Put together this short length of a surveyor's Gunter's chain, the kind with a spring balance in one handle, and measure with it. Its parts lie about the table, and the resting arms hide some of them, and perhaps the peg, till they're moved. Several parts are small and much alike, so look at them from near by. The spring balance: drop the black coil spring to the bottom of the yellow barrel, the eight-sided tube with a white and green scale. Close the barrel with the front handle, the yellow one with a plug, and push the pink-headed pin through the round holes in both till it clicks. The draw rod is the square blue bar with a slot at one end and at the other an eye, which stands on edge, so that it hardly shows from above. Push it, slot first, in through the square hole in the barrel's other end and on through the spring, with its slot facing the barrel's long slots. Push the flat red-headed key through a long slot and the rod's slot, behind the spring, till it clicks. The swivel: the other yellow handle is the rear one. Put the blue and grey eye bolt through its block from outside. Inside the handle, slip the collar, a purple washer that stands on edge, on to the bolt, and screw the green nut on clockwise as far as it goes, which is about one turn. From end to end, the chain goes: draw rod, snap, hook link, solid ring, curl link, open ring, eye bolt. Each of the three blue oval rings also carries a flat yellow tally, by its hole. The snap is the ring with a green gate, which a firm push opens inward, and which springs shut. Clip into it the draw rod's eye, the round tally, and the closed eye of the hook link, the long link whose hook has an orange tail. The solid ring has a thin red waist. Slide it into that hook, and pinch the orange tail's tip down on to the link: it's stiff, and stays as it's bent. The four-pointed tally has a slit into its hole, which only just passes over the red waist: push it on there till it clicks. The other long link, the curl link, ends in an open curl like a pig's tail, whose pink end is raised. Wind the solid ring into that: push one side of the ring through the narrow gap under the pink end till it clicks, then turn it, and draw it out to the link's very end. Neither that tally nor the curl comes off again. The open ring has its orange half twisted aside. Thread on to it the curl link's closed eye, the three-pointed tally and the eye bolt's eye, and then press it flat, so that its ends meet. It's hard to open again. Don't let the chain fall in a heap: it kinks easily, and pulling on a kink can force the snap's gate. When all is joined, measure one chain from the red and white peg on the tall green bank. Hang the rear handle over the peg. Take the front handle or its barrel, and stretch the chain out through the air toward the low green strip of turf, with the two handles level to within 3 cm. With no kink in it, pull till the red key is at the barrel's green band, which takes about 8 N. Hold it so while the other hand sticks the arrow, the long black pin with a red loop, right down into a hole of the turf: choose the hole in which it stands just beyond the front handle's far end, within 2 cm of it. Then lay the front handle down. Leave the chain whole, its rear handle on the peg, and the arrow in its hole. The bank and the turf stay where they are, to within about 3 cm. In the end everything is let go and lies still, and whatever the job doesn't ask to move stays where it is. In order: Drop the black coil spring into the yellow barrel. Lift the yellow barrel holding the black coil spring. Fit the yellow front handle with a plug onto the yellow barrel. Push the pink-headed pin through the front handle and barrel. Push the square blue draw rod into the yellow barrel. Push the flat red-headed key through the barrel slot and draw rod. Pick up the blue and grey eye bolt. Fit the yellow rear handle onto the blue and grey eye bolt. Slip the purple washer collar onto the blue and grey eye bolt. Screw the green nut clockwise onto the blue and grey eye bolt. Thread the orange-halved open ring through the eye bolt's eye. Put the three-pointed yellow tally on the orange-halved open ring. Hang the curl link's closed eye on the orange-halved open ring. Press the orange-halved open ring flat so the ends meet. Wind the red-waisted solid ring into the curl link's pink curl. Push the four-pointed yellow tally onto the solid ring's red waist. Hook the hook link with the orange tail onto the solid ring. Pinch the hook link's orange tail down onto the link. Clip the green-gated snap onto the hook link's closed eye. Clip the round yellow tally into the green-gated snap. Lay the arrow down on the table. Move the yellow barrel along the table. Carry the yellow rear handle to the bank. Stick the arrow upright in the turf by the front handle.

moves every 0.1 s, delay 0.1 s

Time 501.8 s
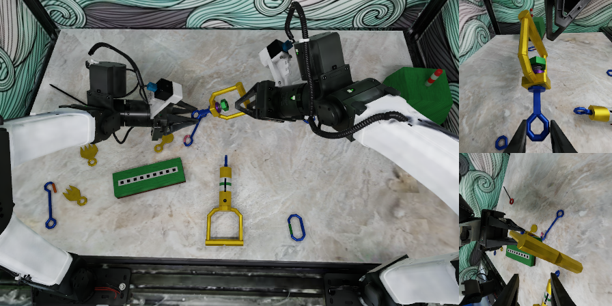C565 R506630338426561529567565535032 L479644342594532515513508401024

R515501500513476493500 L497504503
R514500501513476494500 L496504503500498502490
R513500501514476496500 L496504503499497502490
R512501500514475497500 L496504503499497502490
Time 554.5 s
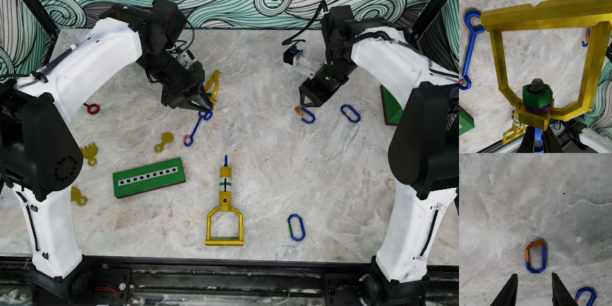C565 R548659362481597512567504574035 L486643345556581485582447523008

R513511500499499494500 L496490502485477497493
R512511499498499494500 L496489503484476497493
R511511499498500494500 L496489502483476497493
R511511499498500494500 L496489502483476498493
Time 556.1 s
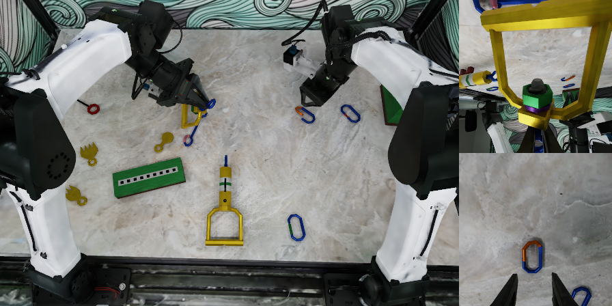C565 R549659363482598513566502575035 L485642346566574485531492595008

R511511498497500495500 L497490498497496498493
R511511498497500495500 L497490498498497498493
R511511498497500495500 L496490498499498498493
R511511498498500495500 L497490499499498497493
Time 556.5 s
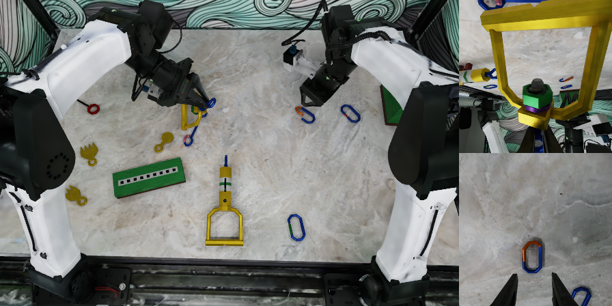C565 R549659363482598513566502575035 L485642346566574485528494596008

R511511498498500495500 L497490499499498497493
R511511498498500495500 L497490499500498498493
R512511498497500495500 L496491499
R512511498497500495500 L496491499
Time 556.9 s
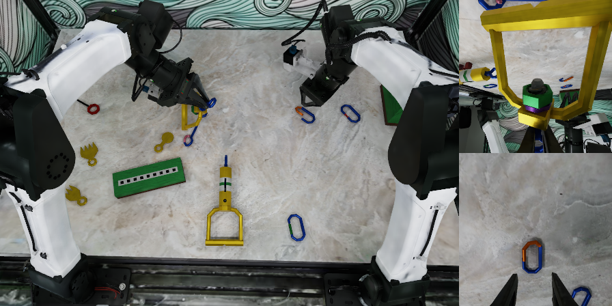C565 R549660363482598513566502575035 L485642346566573486528493596008

R511511498497500495500 L496491498
R511511498498500495500 L496491498
R511511498498500495500 L496492498
R511511498497500495500 L496492498
R511511497497500495500 L496492498
R511511497497500495500 L496492498
R511511498498500495500 L496492497
R511511498497500495500 L496492498
R512511497497500495500 L496492498
R512511497497501495500 L496494499
R511511498497500495500 L496495499
R511511497497500495500 L497495499
R511511498497500495500 L497495499
R511511498498500495500 L497495499
R511511498498500495500 L497495499
R511511498497500495500 L497495499
R512511497497501495500 L497495499
R511511497497500495500 L497495499
R511511498497500495500 L497495499
R511511497497500495500 L497495499
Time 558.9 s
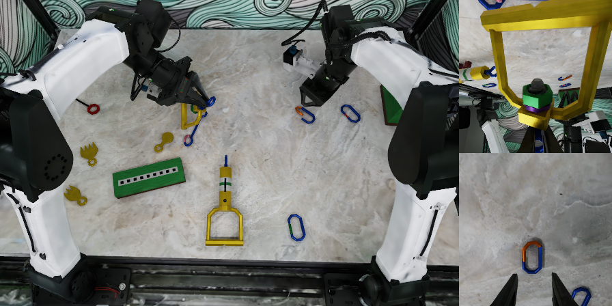C565 R549660363482598513566502575035 L484641346567573487527493596008

R512511498497501495500 L499496498
R511510498498500495500 L500498498
R511511498498500495500
R511511498497500495500
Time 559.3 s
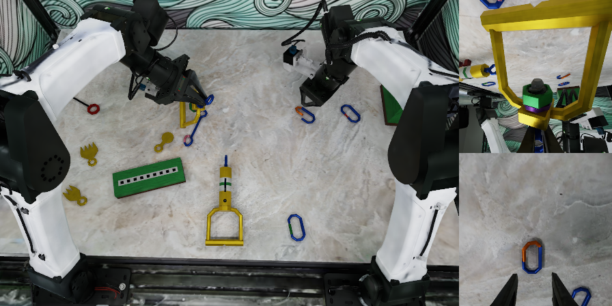C565 R549660363482598513566502575035 L484640346568573487527493596008

R512511497497501495500
R512511497497501495500
R513517499497501495500
R515529500497502495500
R516535500497502495500
R516532498497502495500
R516526496496502495500
R515518496497502495500
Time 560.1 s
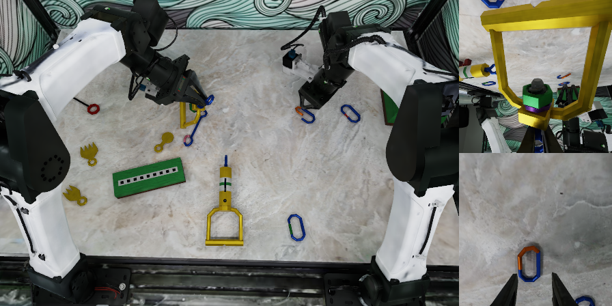C565 R549664364482598513566502575035 L484640346568573487527493596008

R514516496497501495500
R514516495497501495500
R514516494496501495500
R514516493496501495500
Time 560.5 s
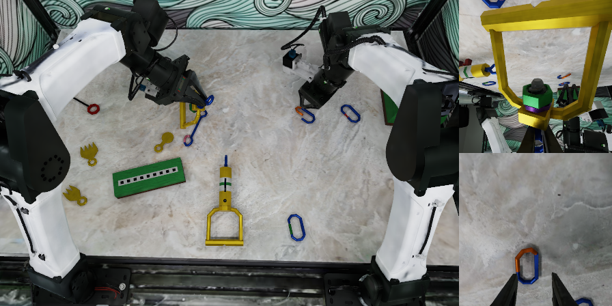C565 R549664364482597514566501575035 L484640346568573487527493596008

R514516493496501495500
R514516493496501495500
R514516493496501495500
R514516493496501495500
R514516492495501495500
R513514493496501495500
R509511495497501496500
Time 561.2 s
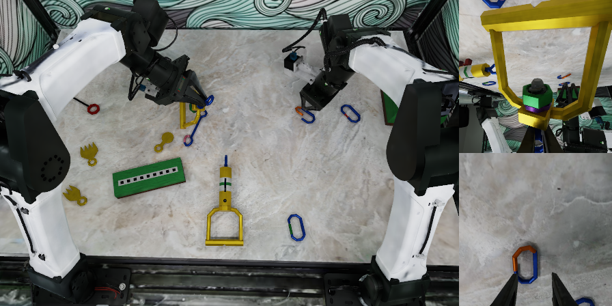C565 R551666363484598513567501574035 L484640346568573487527493596008

R506507496498500497500
R504506497498500498500
R504505497
R504505497
R504506497
R504505497
R504505497
R504505497
R504506497
R504505497
R504505497
R502510497498500498482
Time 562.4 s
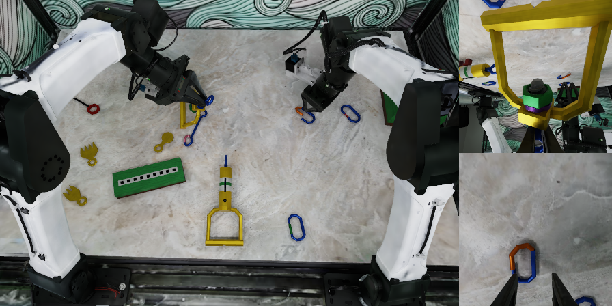C565 R551667363485598512567501574035 L484640346568573487527493596008

R501514497498499498482
R500517497498499498490
R500515497
R501514498
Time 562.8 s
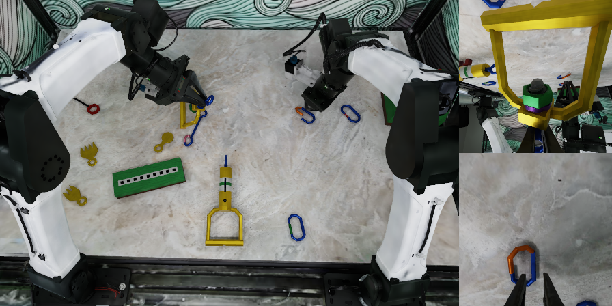C565 R551670363485598512567501574017 L484640346568573487527493596008

R501513499
R501514499
R501516498
R501514497
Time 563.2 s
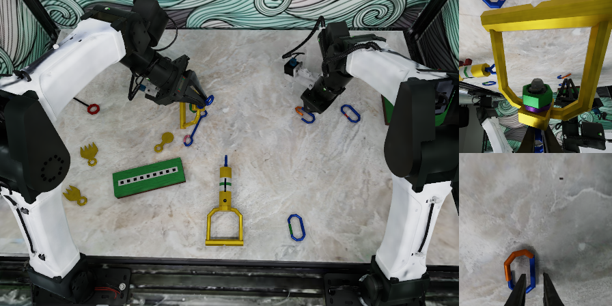C565 R551671364485598512567501574017 L484640346568573487527493596008

R501510497
R500507498
R501506498
R501506497
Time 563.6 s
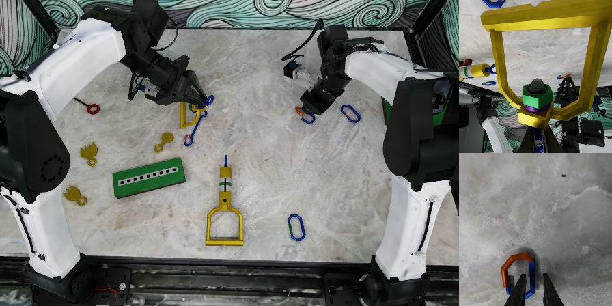C565 R552673364485598512567501574017 L484640346568573487527493596008

R501506497
R501506497
R501506497
R501506497
R501506497
R501506497
R501506497
R500506497
R500504497
R499502497
R499501498
